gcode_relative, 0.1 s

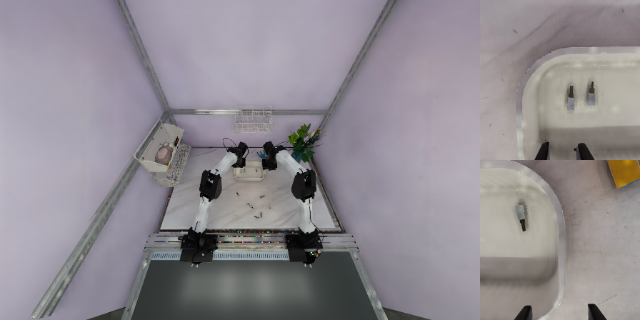R 449 -129 112, 18 8 -98, -1 -100 -9, 41. L 482 74 107, 34 -5 -94, -4 -100 4, 21. Camera -127 70 919, 63 0 -77, 0 -100 0

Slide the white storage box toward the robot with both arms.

T1 G91 G1 X0.0 Y0.0 Z0.0 A0.0 B0.0 C0.0 S41.9
T2 G91 G1 X-0.9 Y5.9 Z-0.7 A-0.5 B1.1 C0.3 S21.7
